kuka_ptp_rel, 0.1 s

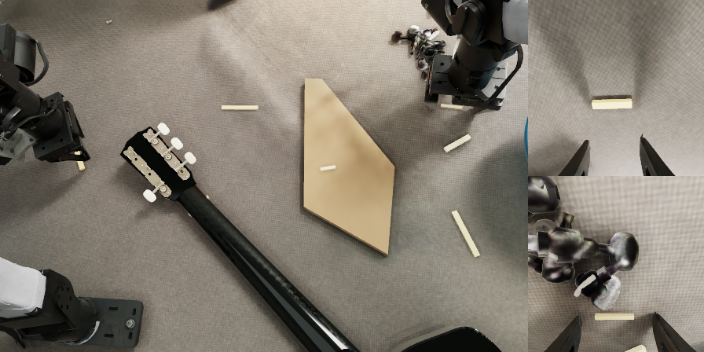R joints 31 130 99 -61 1 39, 368 -183 13, -2 -1 -100, -14 -99 1, 61. L joints 11 100 61 -52 2 -105, 288 450 40, 1 -3 -100, 90 44 -1, 41. Camera 8 -6 706, 32 17 -93, 7 -98 -16

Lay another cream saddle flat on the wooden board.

R: PTP_REL {A1 -0.05, A2 0.02, A3 0.02, A4 -0.01, A5 0.00, A6 -0.05}
R: GRIP(61.2)
L: PTP_REL {A1 0.04, A2 -0.13, A3 -0.14, A4 0.18, A5 0.05, A6 -0.04}
L: GRIP(42.5)
